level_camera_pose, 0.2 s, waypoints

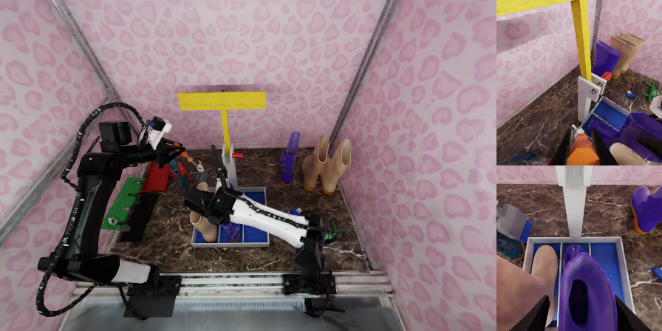R -92 635 362, 4 71 70, 100 -3 -2, 67. L -244 469 462, 73 39 56, 61 -2 -79, 20. Camera 889, -2 78 63, 100 2 0
R477659340504571570600497498067 L439617365573539556561498421020

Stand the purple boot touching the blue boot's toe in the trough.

R476658340501573568600499499068 L439617365573539555561498421000
